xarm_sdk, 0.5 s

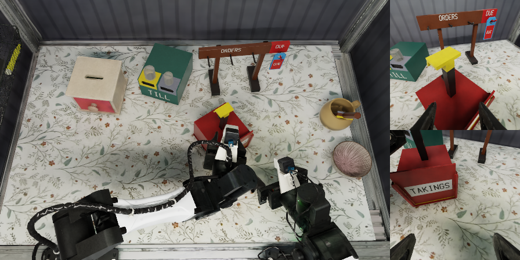R 222 -225 109, 81 30 -51, 34 -94 0, 91. L 303 -95 171, 94 -16 -29, -17 -99 -3, 49. Camera 1 2 928, 40 -1 -92, -1 -100 1
right.set_servo_cartesian([222.3, -224.7, 108.6, 179.5, -59.6, 20.6])
right.set_gripper_position(847)
left.set_servo_cartesian([303.1, -95.3, 171.0, -175.0, -72.9, -14.6])
left.set_gripper_position(456)

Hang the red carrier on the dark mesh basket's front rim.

right.set_servo_cartesian([222.3, -224.7, 108.6, 179.5, -59.6, 20.5])
right.set_gripper_position(850)
left.set_servo_cartesian([315.4, -92.3, 176.0, -174.6, -74.0, -13.2])
left.set_gripper_position(463)
